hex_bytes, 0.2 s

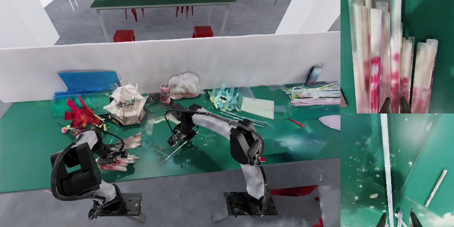R 69 762 440, -7 99 7, -65 -10 75, 22. L -306 796 325, 22 98 -1, -6 0 -100, 9. Camera 825, -1 78 63, 100 1 0

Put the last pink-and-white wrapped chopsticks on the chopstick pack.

8058027FF800800800C1E7FE7FF7FC800800800F4D
